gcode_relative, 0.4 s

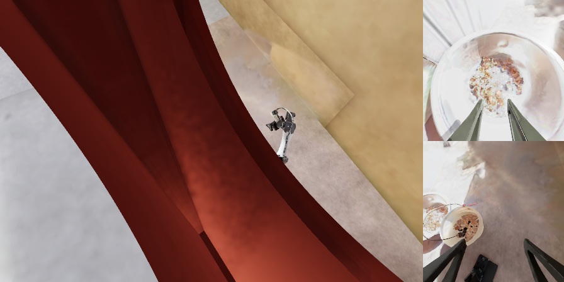R -7 -420 382, 32 -65 -69, -90 -43 -1, 93. L 447 -278 153, 54 -52 -66, -68 -73 2, 41. Camera 608 384 1904, -7 -43 -90, -99 17 0

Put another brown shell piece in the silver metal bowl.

T2 G91 G1 X-0.1 Y0.3 Z-0.7 A-0.1 B0.1 C0.0 S41.1
